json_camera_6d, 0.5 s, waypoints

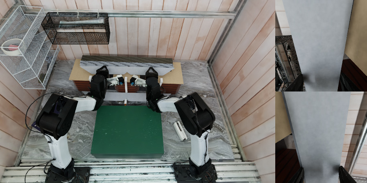R 76 -109 963, 2 -75 66, 3 -66 -75, 59. L -188 -116 970, 3 -72 69, -2 69 72, 59. Camera 898, 1 -56 -83
{"right": {"position": [0.076, -0.109, 0.963], "rotation": [-0.999, -0.035, -0.004, 0.026, -0.664, -0.748], "gripper": 0.059}, "left": {"position": [-0.188, -0.116, 0.970], "rotation": [0.999, 0.035, -0.002, -0.023, 0.693, 0.720], "gripper": 0.059}}

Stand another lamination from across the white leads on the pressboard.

{"right": {"position": [0.077, -0.107, 0.965], "rotation": [-0.999, -0.035, 0.003, 0.022, -0.673, -0.740], "gripper": 0.057}, "left": {"position": [-0.188, -0.116, 0.970], "rotation": [0.999, 0.049, 0.011, -0.042, 0.695, 0.718], "gripper": 0.057}}
